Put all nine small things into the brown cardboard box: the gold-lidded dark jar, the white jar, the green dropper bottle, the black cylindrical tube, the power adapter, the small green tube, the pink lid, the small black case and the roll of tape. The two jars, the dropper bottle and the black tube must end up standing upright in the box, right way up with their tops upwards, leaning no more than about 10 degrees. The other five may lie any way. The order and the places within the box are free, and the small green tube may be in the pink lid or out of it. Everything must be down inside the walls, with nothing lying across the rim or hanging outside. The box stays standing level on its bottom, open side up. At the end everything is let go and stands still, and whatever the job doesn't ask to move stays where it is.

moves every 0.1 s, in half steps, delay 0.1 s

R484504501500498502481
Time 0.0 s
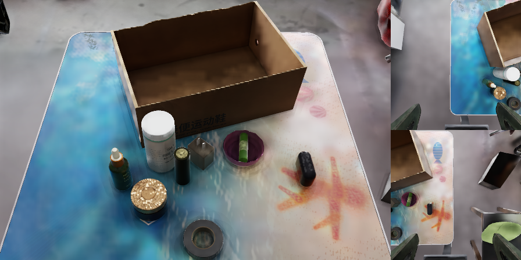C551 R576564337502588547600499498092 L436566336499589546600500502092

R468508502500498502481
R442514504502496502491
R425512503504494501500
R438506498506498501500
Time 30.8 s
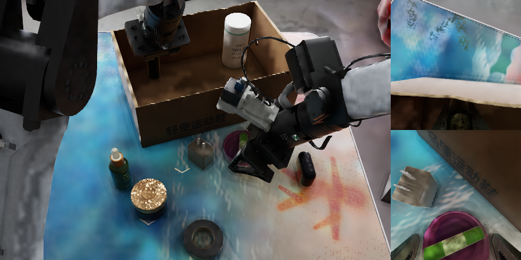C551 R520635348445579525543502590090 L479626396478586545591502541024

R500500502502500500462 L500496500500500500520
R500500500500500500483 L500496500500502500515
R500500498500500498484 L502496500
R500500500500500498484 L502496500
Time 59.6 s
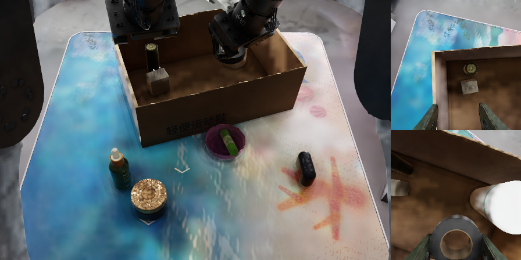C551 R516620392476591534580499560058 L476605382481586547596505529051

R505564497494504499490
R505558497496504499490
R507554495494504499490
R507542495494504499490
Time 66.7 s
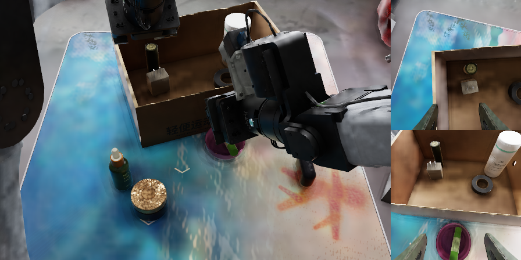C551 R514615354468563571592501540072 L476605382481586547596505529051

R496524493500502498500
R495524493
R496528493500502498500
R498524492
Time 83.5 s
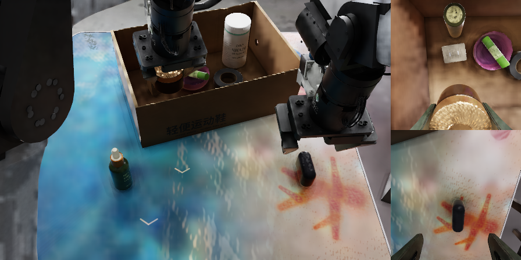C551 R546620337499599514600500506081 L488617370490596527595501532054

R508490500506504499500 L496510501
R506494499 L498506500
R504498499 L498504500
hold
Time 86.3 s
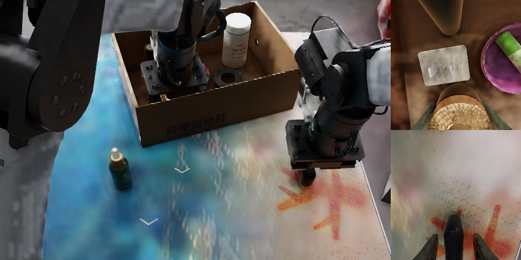C551 R547633337500598518600500503045 L489634372490596526595501532054

R499506496
hold
hold
hold
R498500498498500500463 L500500500500500500514
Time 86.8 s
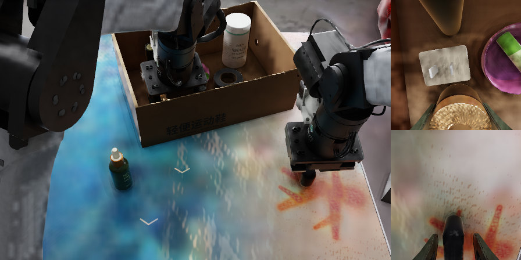C551 R547634337500599517600499503045 L489634372489596526595502532054

R498500498498500500463 L500500500500500500514
R498500500500500500484 L500500500500500500511
R498500500500500500487
R498500500500500500487
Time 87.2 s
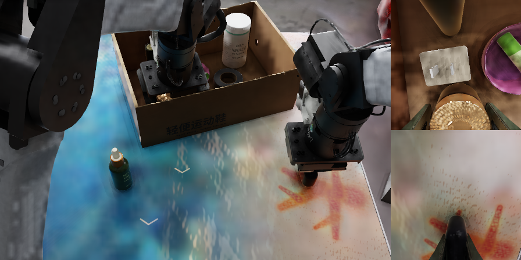C551 R547634337500599517600499503021 L489634373489596526595502532067

R498500500500500500487
R496478513507500503490 L507472513507500496500
R493458524511500504490 L513442524513500493500
R491438524511500504490 L513424522513500493500
R489420529515500505490 L513408522513500493500
R484396540518498507490 L509390516513500493500
R478382545518498507490 L509374515515500493500
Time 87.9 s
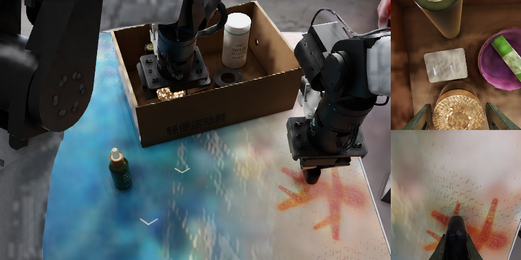C551 R548628336501599514600499503021 L489630373488596525595503532067

R467372560517494505490 L509360506517508493500
R460370565515490505490 L510356498519514494500
R446382578513484504490 L509362476520524496500
R441402581507480503490 L513366461520532498500
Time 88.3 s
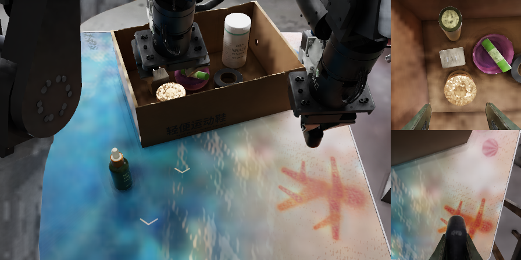C551 R543609344500599517600499506021 L488614371490595528596502528067

R439424580505480503490 L505390446520536500500
R440438577507480503490 L501420433516538501500
R445446570507482503490 L497450433511534502500
R442458569507482503490 L491468435509534502500
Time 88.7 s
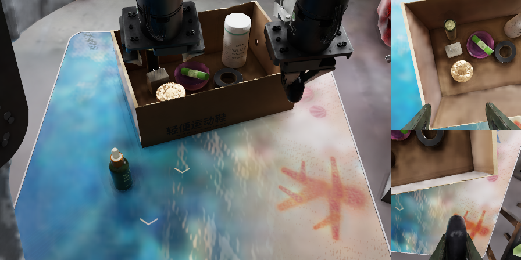C551 R535600356500599515599498515021 L486602363495593537599501513067

R439464571507482505490 L487476435510534500500
R439470569507482505490 L487478433510534500500
R436486568505484505490 L485482434512534498500
R431498565505484503490 L483492434511536496500
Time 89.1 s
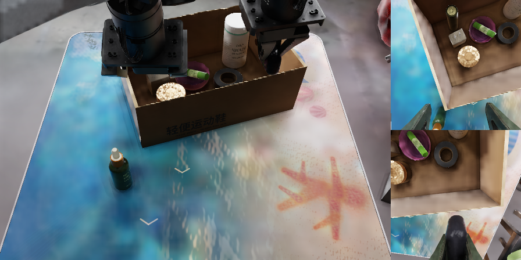C551 R527598367499599514598498522021 L482601353498591542600502499067

R431506561505484503490 L480500433507536496500
R433526544505486503490 L476506433507534496500
R442536528507490505490 L475510438509532494500
R449538518507492505490 L480512443509530494500
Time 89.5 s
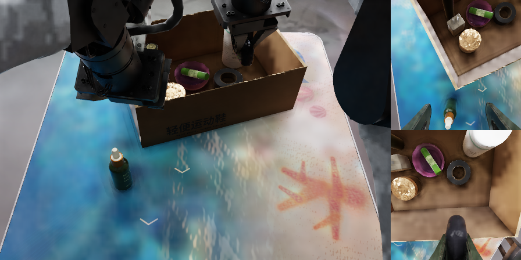C551 R518604376498599515596498528021 L476604343505589545599503484067

R463532507503494504490 L489506455507526495500
R471536498 L495504464505522495500
R477538496 L496506470505518493500
R476534495 L498504472505516493500
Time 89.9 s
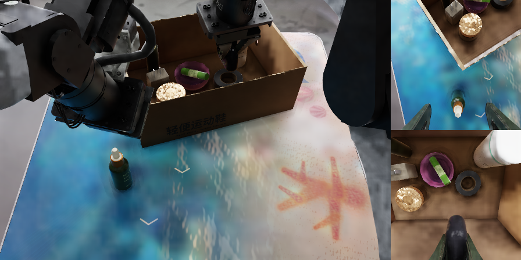C551 R514610377497599516595498531021 L472607337509588546597503475067

R478526494 L501502475505514493500
R480520494 L502498481505512493500
R483516495 L503498485503510493500
R485514495 L505498485503510493500
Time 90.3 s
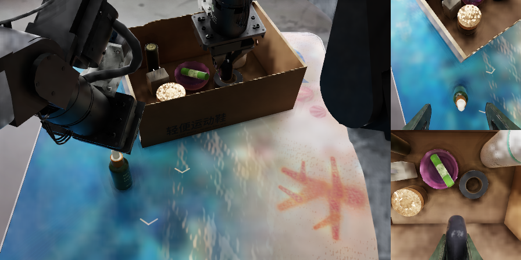C551 R512614376497599515595498531022 L470609334511588547596503472067

R483514497 L505498485505508493500
R483514495 L503498483505508493500
R485510495 L504494487503508493500
R487504496 L507492493503506493500
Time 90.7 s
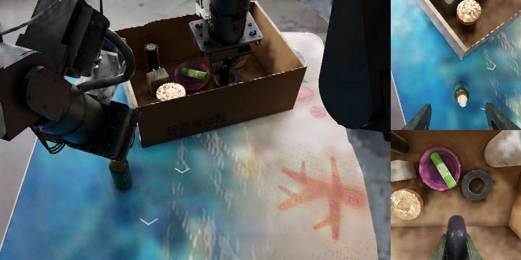C551 R511616376497599515595498531022 L469610332512587547595503470067

R487498498 L511492494503506493500
R488496500 L511492494503504493500
R488496500 L511492494503504493500
R488496500 L511490496503504493500
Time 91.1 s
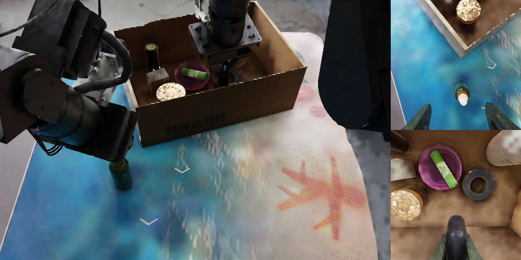C551 R511617376497599515595498531022 L469610332513587547595502469067

R490496500 L509492496501504496500
R494496499 L508496498
R498496500 L506498499
hold
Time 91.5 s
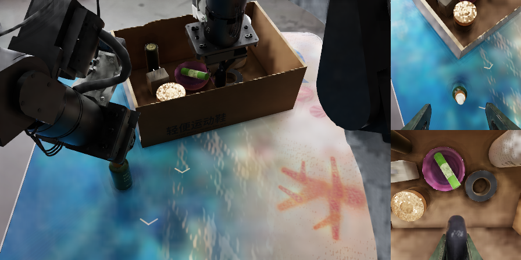C551 R510617376496599516595499531022 L470609331515587548595501468067

hold
hold
hold
R498508502 L502512502500500500487
R497518505 L504526501502500500487
